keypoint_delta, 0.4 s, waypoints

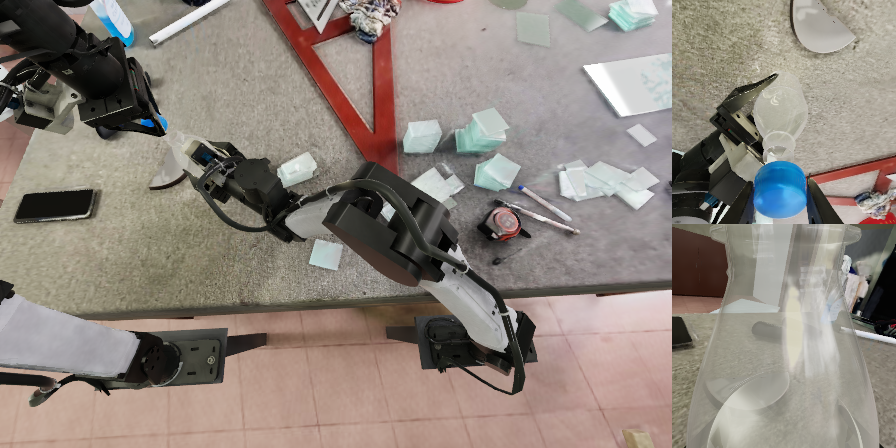R -270 462 321, -84 -2 55, 54 -19 82, 67. L -267 319 289, 5 98 20, -34 -17 92, 32. Camera 557, 2 93 36, 100 -2 0

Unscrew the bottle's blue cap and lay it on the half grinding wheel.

R500500500506498509494502491 L499498501507505472485495531
